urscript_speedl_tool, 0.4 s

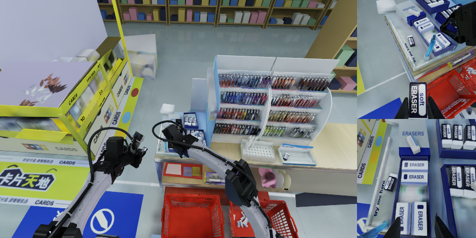R -8 759 545, -4 70 72, 100 5 1, 38. L -176 706 433, 41 62 66, 85 -1 -52, 20. Camera 892, 0 74 68, 100 0 0

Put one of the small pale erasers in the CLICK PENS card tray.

speedl(in_tool([0.066, 0.128, 0.037, -0.42, 0.20, 0.42]), a=5) # right
rq_move(97) # right
speedl(in_tool([0.000, 0.000, 0.000, 0.00, 0.00, 0.00]), a=5) # left
rq_move(229) # left
